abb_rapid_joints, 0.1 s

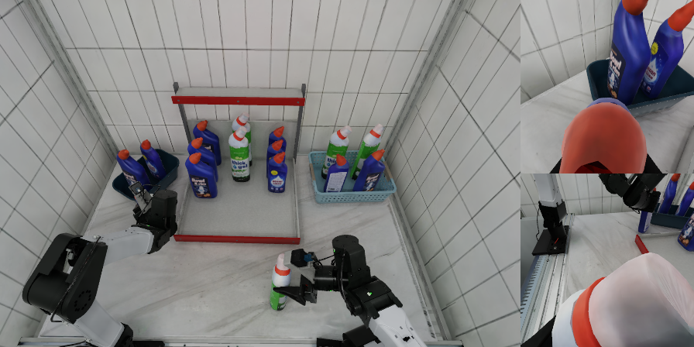R joints 27 40 27 -23 -53 -30, 150 -104 190, 18 92 -35, 98 -19 0, 66. L joints -16 95 43 18 -54 -31, 408 325 131, 70 63 -34, 68 -73 4, 39. Camera -116 -57 900, 65 1 -76, 1 -100 0
T_ROB_R: MoveAbsJ [26.5,39.6,26.8,-22.9,-53.0,-30.0], vmax, fine, tool0;
T_ROB_R: g_MoveTo 66.4;
T_ROB_L: MoveAbsJ [-16.3,95.3,43.1,17.9,-53.5,-31.1], vmax, fine, tool0;
T_ROB_L: g_MoveTo 38.8;

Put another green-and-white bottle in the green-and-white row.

T_ROB_R: g_MoveTo 26.2;
T_ROB_L: MoveAbsJ [-16.3,95.6,42.7,16.4,-54.1,-31.0], vmax, fine, tool0;
T_ROB_L: g_MoveTo 0.0;
